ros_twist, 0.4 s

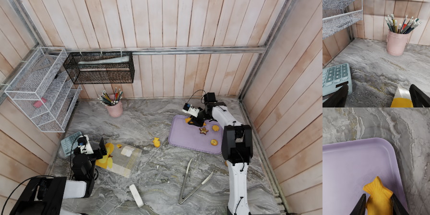R 536 -200 43, 28 52 -81, 90 -42 5, 37. L 370 328 115, 97 15 -19, 16 -99 5, 93. Camera -61 -26 894, 64 0 -77, -2 -100 -2

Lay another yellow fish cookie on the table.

right_twist: {linear: {x: -0.001, y: 0.000, z: -0.004}, angular: {x: 0.00, y: 0.02, z: 0.00}}
right_gripper: {position: 0.034}
left_twist: {linear: {x: 0.000, y: 0.000, z: 0.000}, angular: {x: 0.00, y: 0.00, z: 0.00}}
left_gripper: {position: 0.093}
